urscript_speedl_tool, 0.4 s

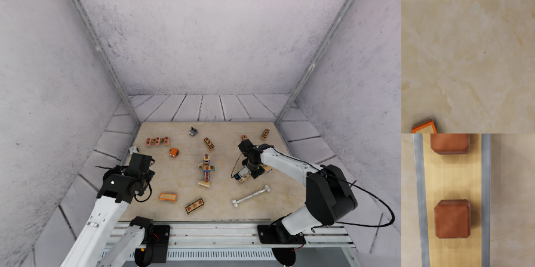R 293 709 330, 24 96 14, -47 -1 88, 57. L -257 592 238, -22 86 45, 42 -34 85, 51. Camera 784, 0 76 65, 100 0 0

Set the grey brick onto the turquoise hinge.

speedl(in_tool([0.000, -0.001, -0.001, 0.00, 0.00, 0.00]), a=5) # right
rq_move(96) # right
speedl(in_tool([0.000, 0.000, 0.000, 0.00, 0.00, 0.00]), a=5) # left
rq_move(112) # left
